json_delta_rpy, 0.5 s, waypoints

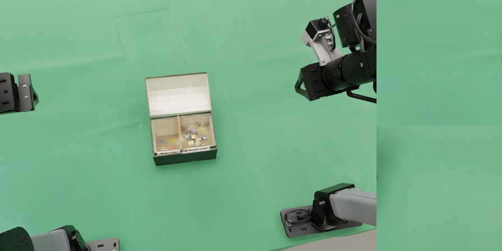R 243 -265 283, 45 10 -89, 16 -99 -3, 41. L 275 356 313, 44 0 -90, 2 -100 1, 92. Camera -97 54 799, 48 -7 -88, -15 -99 0

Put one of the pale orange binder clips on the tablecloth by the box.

{"right": {"position": {"x": -47.9, "y": 181.5, "z": -56.1}, "rotation": {"roll": 3.5, "pitch": -2.2, "yaw": 13.2}, "grip": 0.43}}
